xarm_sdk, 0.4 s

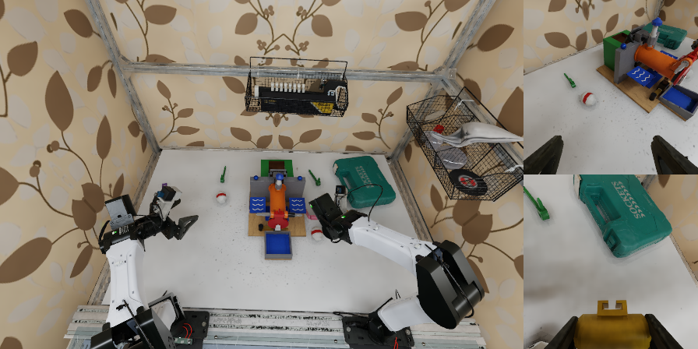R 332 -233 116, 64 -45 -63, -30 -89 33, 60. L 273 289 215, 70 -59 -41, -65 -76 -1, 85. Camera -128 51 879, 64 1 -77, 3 -100 1
right.set_servo_cartesian([332.1, -232.8, 116.1, 152.2, -44.8, 1.8])
right.set_gripper_position(539)
left.set_servo_cartesian([273.2, 289.1, 215.1, -179.1, -65.6, -41.0])
left.set_gripper_position(772)

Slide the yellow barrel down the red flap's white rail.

right.set_servo_cartesian([284.5, -169.5, 141.3, 135.1, -48.1, 22.2])
right.set_gripper_position(167)
left.set_servo_cartesian([273.0, 288.8, 214.9, -179.2, -65.6, -41.0])
left.set_gripper_position(778)
